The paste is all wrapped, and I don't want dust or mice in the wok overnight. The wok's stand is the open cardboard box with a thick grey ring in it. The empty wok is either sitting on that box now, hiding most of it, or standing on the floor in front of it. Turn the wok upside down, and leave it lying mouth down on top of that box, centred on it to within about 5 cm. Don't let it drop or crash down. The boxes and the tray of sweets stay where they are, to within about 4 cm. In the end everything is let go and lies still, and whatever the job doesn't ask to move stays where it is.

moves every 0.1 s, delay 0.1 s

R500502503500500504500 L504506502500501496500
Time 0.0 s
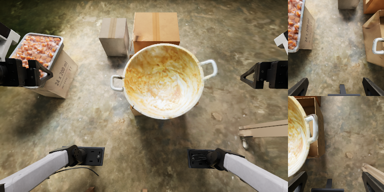C570 R592580299500589545600499503092 L415578303502587550600499497092

R500504505501500508500 L508512504500502492500
R499508511501500515500 L517523508500505483500
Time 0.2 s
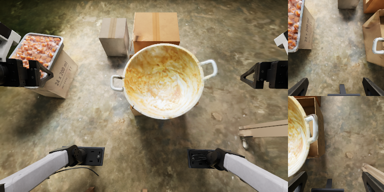C570 R592580299499589545600500502092 L415579303504587549600498496092

R497511517502499522500 L523527512502507476500
R494514523503497529500 L531532516504509468500
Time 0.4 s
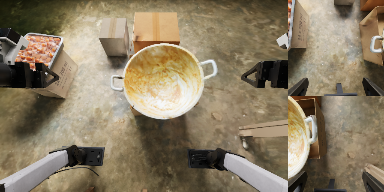C570 R593581299495589544600506500092 L417585304511588546599490495092

R491515527505496534500 L538533520506511463500
R487514528507496537500 L543532522508513459500
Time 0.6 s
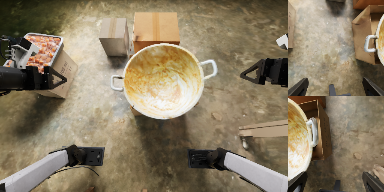C570 R595584302484588544598519498092 L421592305525586544597475494092

R484511529508496539500 L544530524509514457500
R483509529509496540500 L543528525509514457500
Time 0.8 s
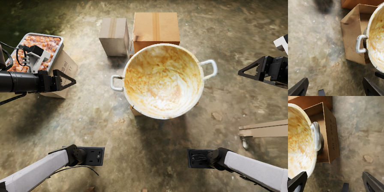C570 R594589306469584544593536497092 L426600306544580542589456491092

R483507529510496540500 L543526525510513456500
R482508527510497540500 L542522524511512456500
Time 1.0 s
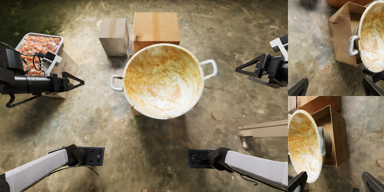C570 R593592310455577546585552497092 L432608309561569539578439487092

R481507527510497541500 L541519522511512455500
R480506526510498539500 L540514521510511456500
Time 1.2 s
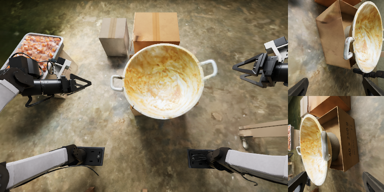C570 R591596313441566547574567498092 L438615312575555537563424484092

R480505525510499538500 L540510519510511458500
R483501520508500531500 L533500515510509466500
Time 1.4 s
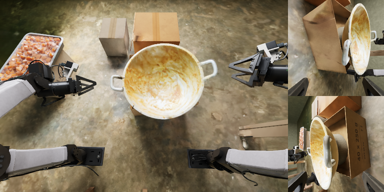C570 R589600317431554547562579500092 L443621314586538534546413481092

R486496516507500524500 L525492512509507474500
R489493512506500517500 L515485510509505482500
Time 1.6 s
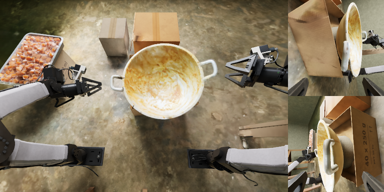C570 R587602320425544549552586502092 L448624316591525532532408479092

R490493508505500513500 L511485507507505487500
R490494505503500511500 L508488504504504491500
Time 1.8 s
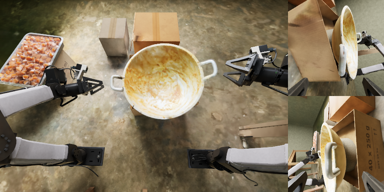C570 R587602321423539551548588504092 L450623317593517533526407474092

R491494503502499509500 L506491500502504493500
R493493501501499508500 L505494497501504494500
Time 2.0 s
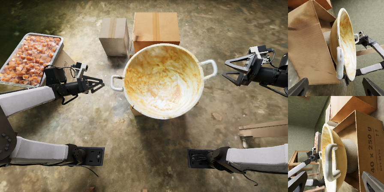C570 R586603322423537551546589504092 L450622319593514533524407472092

R493492500501499508500 L505495496500504495500
R493492500501499508500 L505496496500504495500
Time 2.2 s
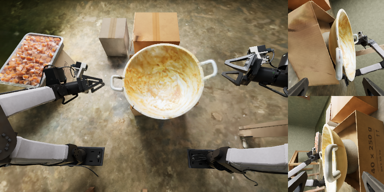C570 R586603322423537552546589504092 L450621319593513533523407471092

R494492500501499507500 L504497496499503496500
R494494500501499506500 L504497496499503496500
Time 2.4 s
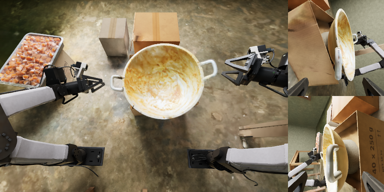C570 R585602322422535552544590505092 L450621319594512532522407471092

R496497499500499505500 L503498497499502498500
R497499499500500503500 L502499498
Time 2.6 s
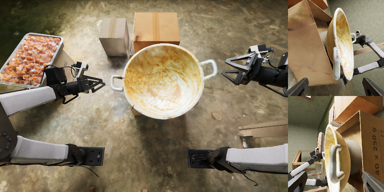C570 R585601322421533552541591506092 L451620318595511531520406471092

hold
hold
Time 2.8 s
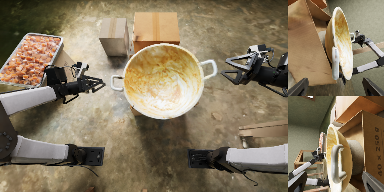C570 R584601322420531552539592506092 L451620318595510530519406471092

hold
hold
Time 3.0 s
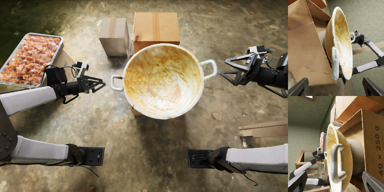C570 R584601322420531552539592505092 L451620318595510530519406471092

hold
hold
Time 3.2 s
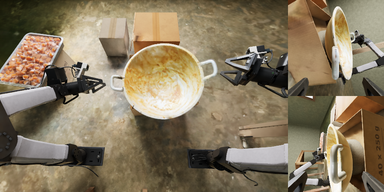C570 R584601322420531552539592505092 L451620318595510530519406471092

hold
hold
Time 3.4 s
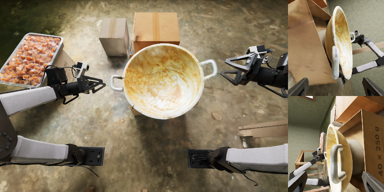C570 R584601322420531552539592505092 L451620317595510530519406472092

hold
L499499502
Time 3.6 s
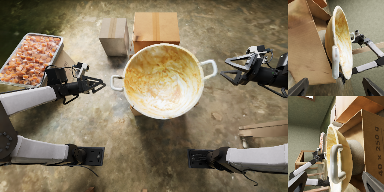C570 R584601322420531552539592505092 L451621317595510530519406472092

R493502503499497500489 L509501503501503500489
R485504506498494500489 L520503505500507500489
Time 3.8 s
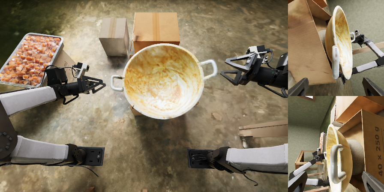C570 R584601322420531552539592506090 L452621317595510529518406472090

R476507510497491501476 L531503507500511500476
R474510514496489501481 L535501509501512500481
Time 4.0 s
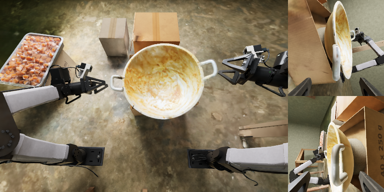C570 R580602323418531548538592506077 L456622317596510524517405473077

R479508515497491500472 L529500509501510500472
R484506512498493500481 L522500507501507499481
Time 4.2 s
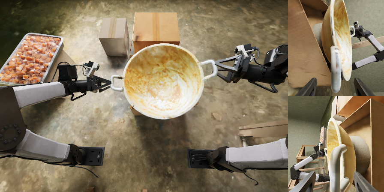C570 R575604325415531542537593507059 L462623318598510517514405472059

R492502506498496500460 L511499507501503500460
R499500505499499500460 L504497505502501500460
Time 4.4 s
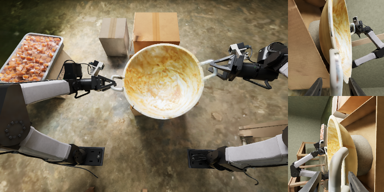C570 R572605326413531539537593508038 L466624318599510512513405472038

R503499504499500499470 L500495506502500500470
R502497503500500500489 L499496506501500500488
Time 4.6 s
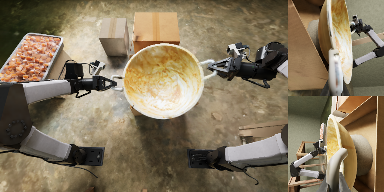C570 R572606327413532538537593508012 L467624318599510512513405471012

R502497503500500500489 L500496505500500500488
R503497503500500500489 L500496505500500500488
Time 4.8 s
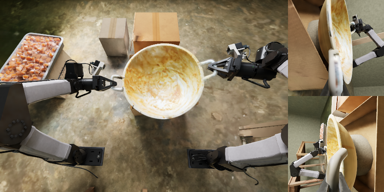C570 R572606327413532538537593507012 L467624318599510512513405471012

R502490504 L500489506
R502482505 L500481507
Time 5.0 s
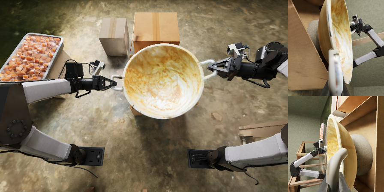C570 R572606327413532537537593507012 L467624318599510511513405471012

R502469506 L500469508
R501457506 L500457509
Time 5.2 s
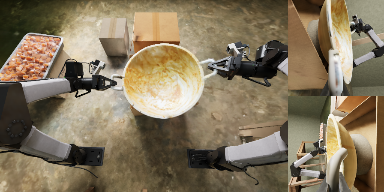C570 R572605327413534536538593505012 L467623319599510511513405473012

R500449505504500501490 L500451509504499499490
R498446504506500503490 L499447507506499499490
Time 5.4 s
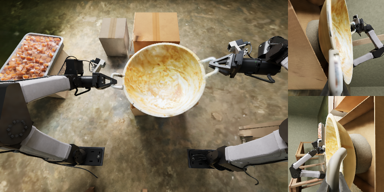C570 R572602329414537536540592502012 L467620320599511510513404475012

R498457502506500504490 L498456504506499499490
R497469500505500505490 L498465503505499499490
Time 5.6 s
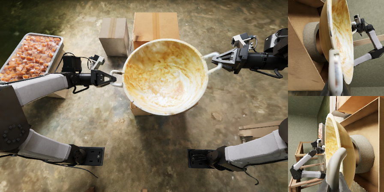C570 R572597329414537536541591503011 L467616321599511511514404474012

R497476499505500505490 L498473502505499499490
R497478499505500505490 L498474501505500499490
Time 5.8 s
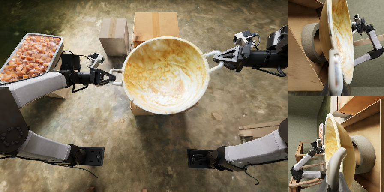C570 R572596330415538536541591503011 L467615321599511511514404474012

R497478499505500505490 L498474501505500499490
R497477499506500505490 L498474502505500498490
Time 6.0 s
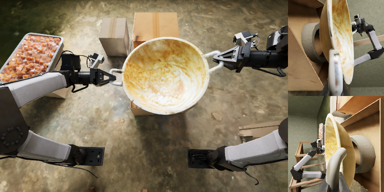C570 R573596330415538536541591502011 L467615321599512511514404475012

R497477499506499505490 L499475501506500498490
R496479499506499505490 L499478501506500498490
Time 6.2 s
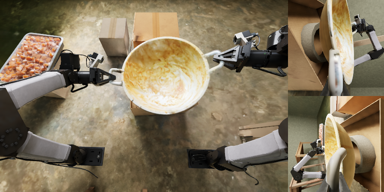C570 R573595330415538536541591503011 L467613321599512512515404475012

R496483498505499505490 L499483501505501497490
R497488497504499504490 L500490502504501497490
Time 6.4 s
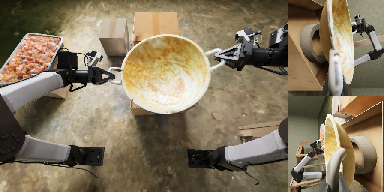C570 R573593330414536537541591504011 L467611321598513513516405474012

R496489497503499504490 L500493502503502497490
R496490497503499504490 L500494501503502497490
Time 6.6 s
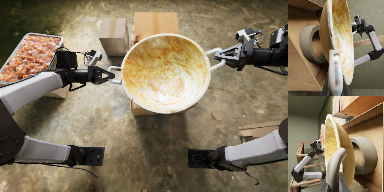C570 R573593330414536537540591505011 L467610321598513513516405473012

R496491497502500503490 L500495500502502497490
R497492497501500503490 L500497498501502497490
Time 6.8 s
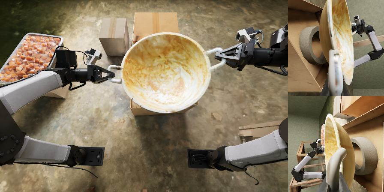C570 R573592330414535537540592506011 L467609322598513513516406471012

R498493497 L500498497500502497490
R498496498 L500499497500502497490
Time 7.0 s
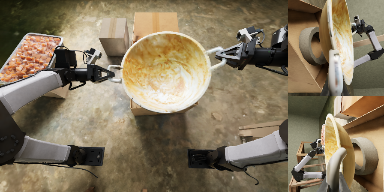C570 R573591330414535537540591507011 L467609322598512513516406470012

R498498498499500503490 L500499497499502498490
R497498499499500503490 L500499497499502498490
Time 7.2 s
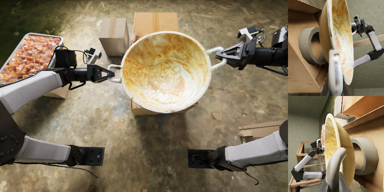C570 R573591330414535538540591508011 L467608322598512513515406470012

R498494498501500502490 L500495497501502498490
R499492498503499501490 L501492496503502498490
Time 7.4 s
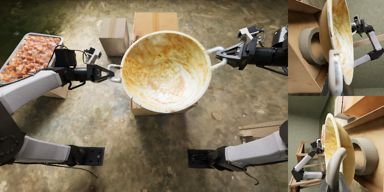C570 R573591330414534538540591508011 L467608322598512513515406470012

R500489497509498498490 L501486496509502498490
R500487496515496496490 L501480495515502499490
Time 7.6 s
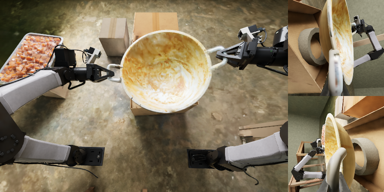C570 R572590330414534538540591509011 L467607322598512513515406469012

R500483495523494493490 L501469495524503500490
R501481494529493490490 L501460495532504501490
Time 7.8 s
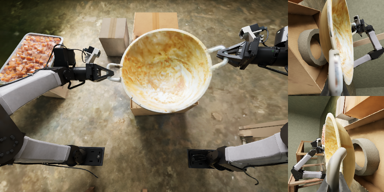C570 R572588329414533538540591513011 L467606322598511513515408465012

R504483495534493487490 L503452496538505501490
R506486495536493485490 L505447496542505502490
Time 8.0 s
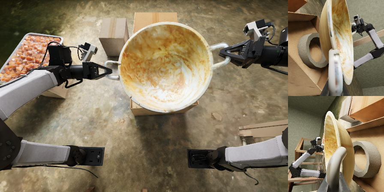C570 R571583327413529539540588525011 L466601323598510515516413454012

R508491497537494484490 L505445496544505502490
R508495499537495483490 L506443497546506502490
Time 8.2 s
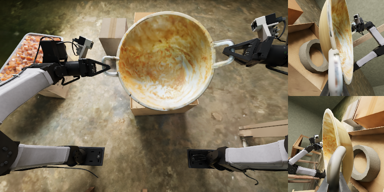C570 R572578325412525541541583538011 L466594323598510516517421441012

R508498501539497482490 L506444500549506502490
R509499504540499480490 L506443501552506502490
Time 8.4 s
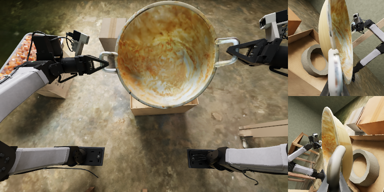C570 R572575323412519543541577549011 L466589323598509516518432429012

R509500506541500479490 L506445501554506502490
R509499509542501477490 L507446502556507502490
